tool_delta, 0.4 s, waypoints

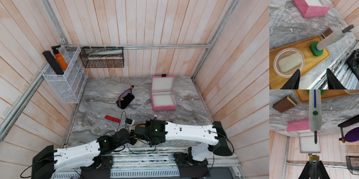R 117 682 302, 14 66 74, -98 -1 20, 16. L 7 774 262, 67 55 50, 75 -47 -47, 46. Camera 895, -1 78 63, 100 1 0

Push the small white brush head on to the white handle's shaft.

R505504502502498499484 L500506495494496500500
